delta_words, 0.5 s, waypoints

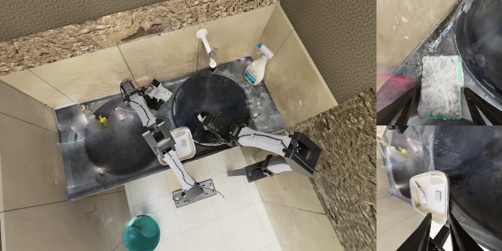R 44 939 205, -62 79 7, 78 59 21, 32. L -173 991 442, 44 76 48, 78 -5 -62, 91. Camera 1025, 0 96 27, 100 0 0

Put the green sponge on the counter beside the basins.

R right 19 up 21 near 8 tipnear 1 ccw 2 tipright 2 open 1 L left 7 up 54 near 7 tipaway 2 cw 1 tipleft 2 open 1
